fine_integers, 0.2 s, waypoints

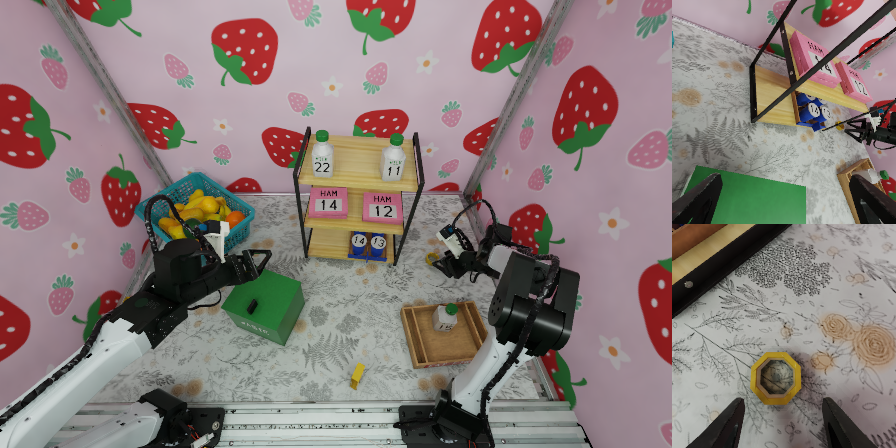R 422 -394 34, 54 40 -74, 60 -80 1, 55. L 312 134 227, 72 -54 -44, -23 -79 57, 91. Camera -52 -59 791, 63 0 -77, -1 -100 0
42200,-39417,3448,-25960,-8718,-10098,5484,31235,13424,22695,22238,589,10874,9120

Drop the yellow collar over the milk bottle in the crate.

42803,-38645,2583,-25934,-8771,-10230,5558,31235,13424,22698,22229,581,10882,9120
